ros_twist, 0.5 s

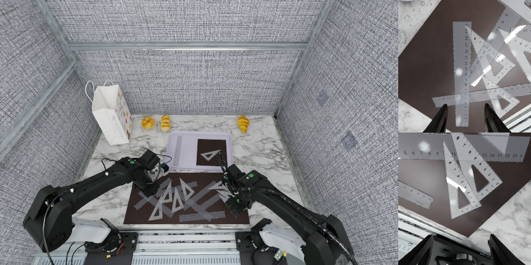R 122 -224 72, 0 -1 -100, 56 -83 0, 70. L 201 162 73, 9 -10 -99, -72 -70 0, 44. Camera -126 -52 876, 64 0 -77, -1 -100 0

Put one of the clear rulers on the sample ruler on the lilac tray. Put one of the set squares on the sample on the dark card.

right_twist: {linear: {x: 0.019, y: 0.003, z: -0.039}, angular: {x: 0.01, y: -0.01, z: 0.01}}
right_gripper: {position: 0.069}
left_twist: {linear: {x: 0.012, y: -0.001, z: -0.039}, angular: {x: -0.01, y: 0.00, z: 0.00}}
left_gripper: {position: 0.043}
